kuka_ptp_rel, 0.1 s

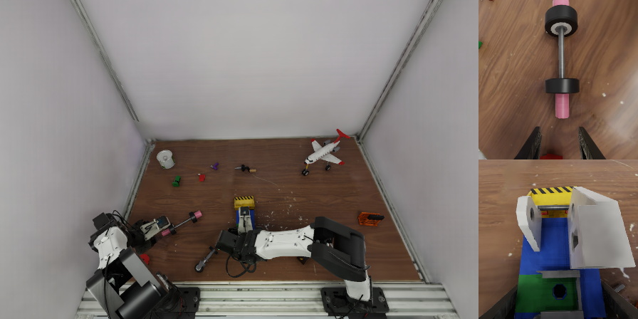R joints 72 114 69 -26 42 64, 230 47 34, 70 1 -71, 1 -100 0, 77. L joints 46 70 36 -49 34 106, 205 382 67, 48 -31 -82, -81 -51 -28, 38. Camera -110 37 879, 64 3 -77, 1 -100 -4

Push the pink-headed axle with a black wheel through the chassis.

R: PTP_REL {A1 0.07, A2 0.02, A3 0.06, A4 0.04, A5 0.15, A6 -0.05}
R: GRIP(91.8)
L: PTP_REL {A1 -1.54, A2 3.69, A3 2.00, A4 -0.66, A5 -0.75, A6 -2.00}
L: GRIP(39.4)
